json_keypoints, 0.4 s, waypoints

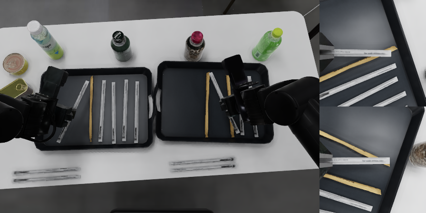R 529 -204 76, 28 12 -95, 34 -94 -1, 7. L 498 294 77, 29 -11 -95, -33 -94 1, 7. Camera 300 3 869, 26 1 -96, 0 -100 -1
{"right": {"points": [495.1, -218.0, 190.5, 524.3, -191.2, 76.4, 533.7, -216.9, 76.1]}, "left": {"points": [463.4, 307.4, 190.7, 493.5, 281.0, 76.7, 502.6, 306.9, 76.4]}}

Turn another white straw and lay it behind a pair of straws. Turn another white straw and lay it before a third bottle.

{"right": {"points": [433.4, -299.6, 191.0, 449.4, -264.3, 76.8, 467.0, -281.0, 76.7]}, "left": {"points": [413.1, 357.3, 191.3, 431.9, 323.1, 77.1, 449.1, 341.6, 77.2]}}
